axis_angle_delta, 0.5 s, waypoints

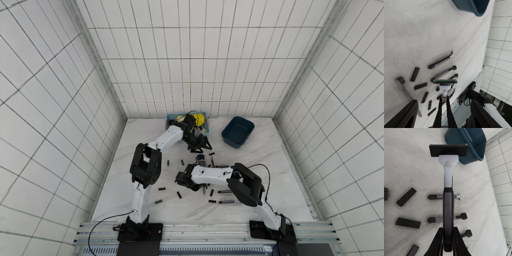R 271 -55 80, 61 -59 -53, -12 -73 67, 12. L 369 -11 142, -10 -71 -70, -13 -69 71, 62. Camera -118 61 892, 65 0 -76, 0 -100 -1

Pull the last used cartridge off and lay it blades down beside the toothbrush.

right position: 0.0 0.0 0.0; gripper: 0.0
left position: -0.6 -3.2 -3.3; rotation: 0.40 0.62 -0.67 4.1; gripper: 6.2
